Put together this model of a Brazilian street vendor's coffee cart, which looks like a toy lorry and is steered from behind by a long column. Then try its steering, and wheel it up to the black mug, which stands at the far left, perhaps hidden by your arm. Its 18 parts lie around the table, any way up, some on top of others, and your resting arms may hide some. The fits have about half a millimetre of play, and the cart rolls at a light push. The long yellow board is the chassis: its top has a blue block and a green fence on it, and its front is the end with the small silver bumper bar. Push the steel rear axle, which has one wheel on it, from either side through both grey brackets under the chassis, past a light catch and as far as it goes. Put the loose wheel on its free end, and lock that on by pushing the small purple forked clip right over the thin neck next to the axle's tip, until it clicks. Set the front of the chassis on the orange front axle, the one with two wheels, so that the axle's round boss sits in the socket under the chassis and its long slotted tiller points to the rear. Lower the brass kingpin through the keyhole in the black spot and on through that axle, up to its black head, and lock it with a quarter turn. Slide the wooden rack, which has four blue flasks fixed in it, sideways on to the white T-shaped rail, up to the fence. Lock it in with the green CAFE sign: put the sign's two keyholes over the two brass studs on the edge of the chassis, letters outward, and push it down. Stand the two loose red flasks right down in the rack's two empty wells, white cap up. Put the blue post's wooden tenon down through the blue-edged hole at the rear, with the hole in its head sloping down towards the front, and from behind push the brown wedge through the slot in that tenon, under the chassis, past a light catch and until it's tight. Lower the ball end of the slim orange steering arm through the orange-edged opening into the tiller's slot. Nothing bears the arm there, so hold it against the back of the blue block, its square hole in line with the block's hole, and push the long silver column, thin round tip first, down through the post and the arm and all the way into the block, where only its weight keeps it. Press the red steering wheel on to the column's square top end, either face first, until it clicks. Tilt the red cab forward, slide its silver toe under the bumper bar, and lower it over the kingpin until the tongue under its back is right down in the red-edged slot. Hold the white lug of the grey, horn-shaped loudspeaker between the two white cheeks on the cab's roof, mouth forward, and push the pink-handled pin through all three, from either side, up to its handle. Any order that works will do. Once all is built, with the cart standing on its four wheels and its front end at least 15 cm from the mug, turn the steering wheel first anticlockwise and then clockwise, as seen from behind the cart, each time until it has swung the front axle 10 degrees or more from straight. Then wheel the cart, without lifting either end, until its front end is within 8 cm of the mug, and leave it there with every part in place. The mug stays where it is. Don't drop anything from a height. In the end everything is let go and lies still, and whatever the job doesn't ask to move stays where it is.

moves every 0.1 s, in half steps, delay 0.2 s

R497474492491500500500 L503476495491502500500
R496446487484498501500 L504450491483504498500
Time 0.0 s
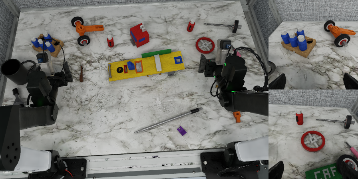C568 R575677360501541591600494502091 L417675350488535593599502512092

R493412479472496502500 L509418487474506498500
R491396473463496502500 L513406487465508498500
R486428457446496500500 L519440471450510497500
R486470439433494500500 L521478457437510496500
R486504426426494501500 L524504447431512495500
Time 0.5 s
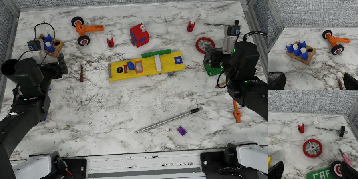C568 R575654361500546589600494503091 L417655351489541591599502511092

R486510421426494501500 L525502445433512496500
R483502422429494503500 L524494447439512497500
R483494427432492502500 L523492449441512497500
R484488425432492502500 L524494447440512495500
R483480422434494503500 L522490446442512496500
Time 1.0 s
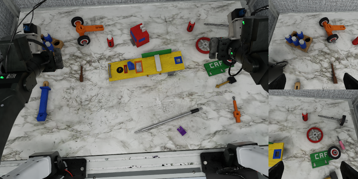C568 R572647353498574568600496507091 L420649346494568573600503506092

R486492435447494503500 L520490450451512496500
R489508445463496502500 L518494455462510496500
R494522454472498502500 L516498459468508497500
R494518468481498502500 L514494467474508498500
R492510480487498503500 L514486476479508496500
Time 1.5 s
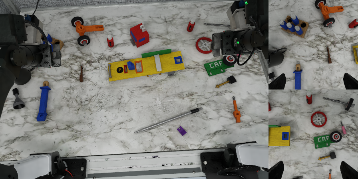C568 R571643346497588548599498510091 L422647341498585553600502501092

R493504487492498503500 L512482479481506497500
R495502493 L511486483486506497500
R495498497 L509492487490506497500
R497496501 L508496488495504497500
R499496502 L508496493
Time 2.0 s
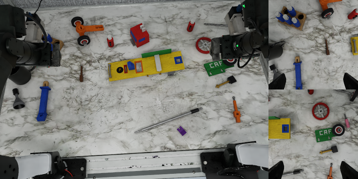C568 R571645343495590543599500511091 L423645339499589545600501499092

L506494496
L506494496
L505492498
L504492500
L502494501
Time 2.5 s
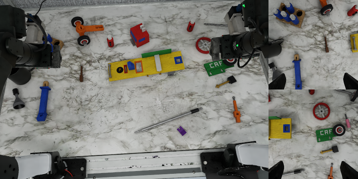C568 R570644343495590543599500511091 L424645338501590543600500498092

hold
hold
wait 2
R475502501502494501500 L530502504502508501500
R450504502504488502500 L558506504503514499500
R429508503506482501500 L581508507504520500500
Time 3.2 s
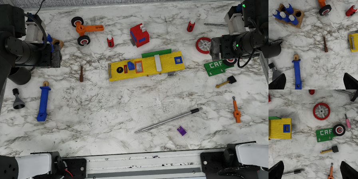C568 R570644343495590543599500511091 L425644338501590543600500497092

R422512504506480501500 L583512508507518499500
R433516505504484500500 L572516509506512501500
R434522503504484500500 L572518509504510500500
R436524504503484499500 L570516512506510501500
R438522503504486500500 L564518514506510501500
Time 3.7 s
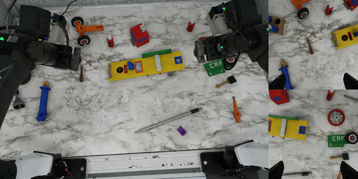C568 R555644344487588545597502525091 L442645338510589544598499479092

R460518505504492497500 L540518513
R469516505504494497500 L530518511504500500500
R474516503504494497500 L526518511502500501500
R474518503504494497500 L529518510502502501500
R477518502502496496500 L527518509
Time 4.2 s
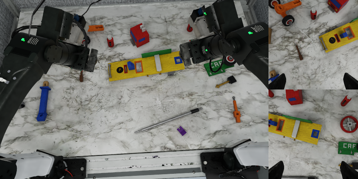C568 R544646344480587545593502536091 L455645339515587546595499470092

R481518502502496496500 L520514510504500502500
R485518504 L515510510
R487514503 L513510509504498502500
R489514504502498496500 L513512509502498501500
R487514503 L513512509502498501500
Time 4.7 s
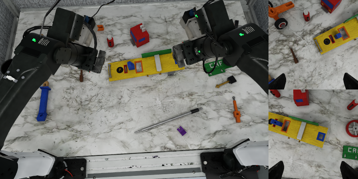C568 R539646344478586545592502540091 L460647339517587546594500466092

R491512504 L511510510
R495510502 L504506509
R501510503 L499504511
R503508504 L497504510504496500500
R503508504 L497504510504496500500
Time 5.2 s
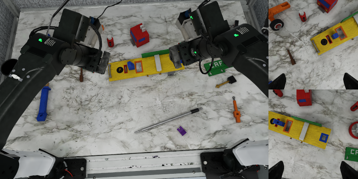C568 R537647344477587545591502542091 L463648339518587545593499464092

R503508504 L497504510
R504508502 L495506506
R503510499 L495508502
R503508499 L496508500
R501506498 L498506499
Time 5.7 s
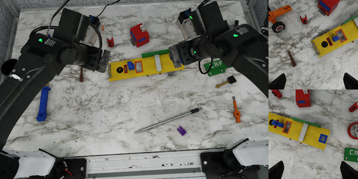C568 R537647344479586546591501541091 L463647341518586547594500465092

hold
hold
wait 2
R512502521504494493500 L472500493
R523506543506488483500 L446498487498504499500
R537508565510484476483 L423494475499508497500
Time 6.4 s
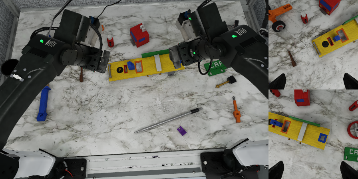C568 R537648344479587546591500541091 L462648341517587547594500466092

R546500579512480472483 L417482465503512495500
R544486578515478474491 L429480458503516495500
R544482578515476474500 L437484451503520495500
R548488575514474471500 L442490446504522493500
R550494574512476470500 L443492440504522493500
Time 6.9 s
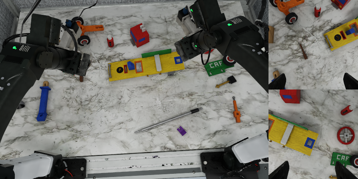C568 R544653355488588545587487548075 L446648338517586548595499468092

R555498574511474470500 L448490434508522493500
R559498574509474469500 L453486432512524490500
R559496574510474471500 L459488430513524491500
R563498571508474470500 L467488428518524491500
R566502569506474470500 L476490423523526494500
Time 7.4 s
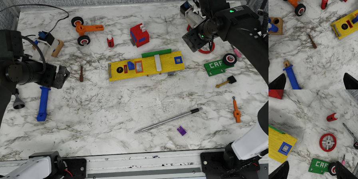C568 R555657369498588547575470558075 L429648326521583551593498464092

R565502566504474469500 L481490421526526493500
R571506564504476469500 L498488445521524495500
R572508562502476470500 L516488472514522494500
R573510561502476470500 L529490490508522493500
R575512560499476470500 L526492493505516494500
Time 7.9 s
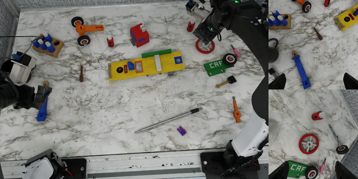C568 R568661380508588548561458567075 L420647315524577559592502460092

R578514554499476470500 L521494493504512493500
R577514552496476471500 L520494492503510495500
R579516548496476471500 L514496494501506494500
R579518548496478471500 L509496496
R579520544495478473500 L506496496
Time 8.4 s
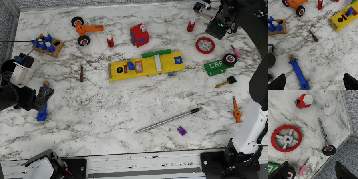C568 R581667389516587546546452574075 L423646315529575559589501455092

R581522543493478474500
R581524540493478474500
R576524536494480477500
R556516526495484482500
R546514525496486487500
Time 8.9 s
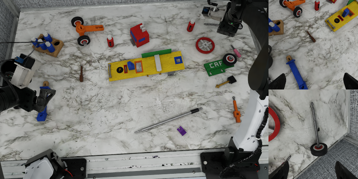C568 R596674396524586544531450581075 L424646314532575559588499453092

R538510523499488488500
R537510525498490490500
R536512518497494492500
R532510516497494492500
R528508512498496495500
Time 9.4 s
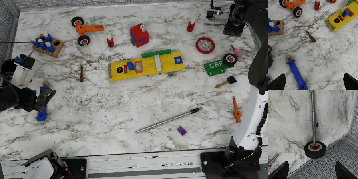C568 R603679400528586543521450584075 L424646314532575559588499453092

R525504512498496495500
R527502513500496496500
R527504513500496496500
R526504511
R520502510
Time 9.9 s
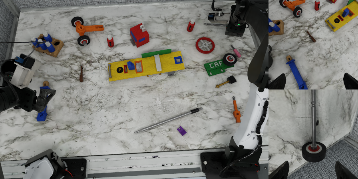C568 R606681401529585543518451585075 L424646314532575559588499453092

R516498508
R512494508
R512494508
R510494507
R511496505
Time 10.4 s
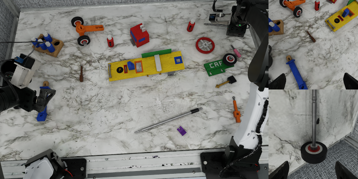C568 R608682401530585543517451586075 L424646314532575559589499453092

R510498503
R506500501
hold
R496502498
R496502496
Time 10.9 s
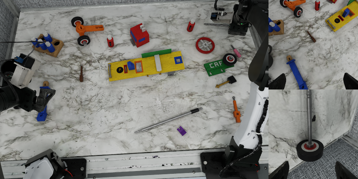C568 R610681403530584544517450585075 L424646314531575559589500454092

R497502496
R497502496
hold
hold
hold
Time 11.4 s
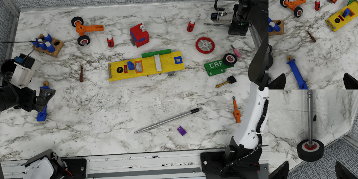C568 R609682402530585543517451585075 L424646314531575559589500454092

R504516504497500501500
R509530509495502502500
R509530509
R512532508
R513524506
R514518512
R512516513
R508510511
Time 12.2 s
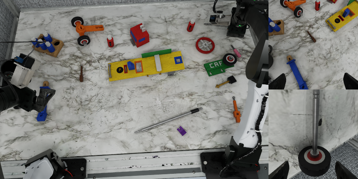C568 R611688404530587540517454587075 L424646314531575559589500454092

R509508513
R509506518
R511508519
R512510517
R509508513
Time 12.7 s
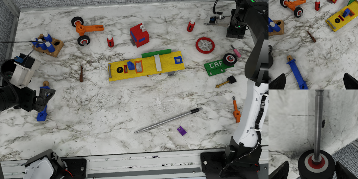C568 R612691405530587539518454587075 L424646314531575559589500454092

R505502512
R504500509
R504500509
R504500509
R504500509
R503500508
R502500505
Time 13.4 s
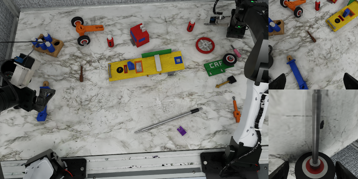C568 R612692406531586540518454587075 L424646314531575559589500454092

hold
hold
R500502500497500501460
R500502500497500501460
R499500497497500501460
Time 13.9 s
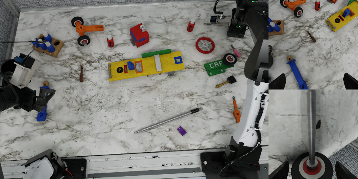C568 R613692407530586541518453586056 L424646314531575559589500454092

R499500493497500501460
R499500493497500501460
R499500493
R499500493
R499500493
R499500493
R499500493
R499500493
R498500495
R500500496
R500500496
R500500496
R500500496
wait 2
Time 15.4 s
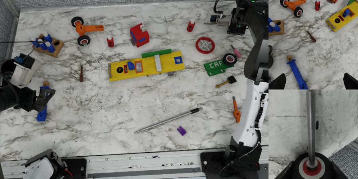C568 R613692407530586542518452586056 L424646314531575559589500454092

hold
hold
R501474498
R501448498
R492418494
R484390496504498500490
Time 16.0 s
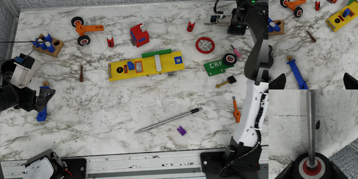C568 R613692406529587540518454587056 L424646314531575559589500454092

R460366491511494501490
R436348480513492502490
R445370493515494501490
R437400487513494502490
R439434479505494503490
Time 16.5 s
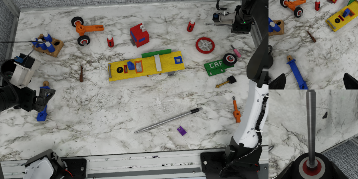C568 R607676398527590534516461591056 L424646314531575559589500454092

R439448465500496504490
R434442458500494504490
R429434458502494505490
R430434456502494505490
R432446453502496505490
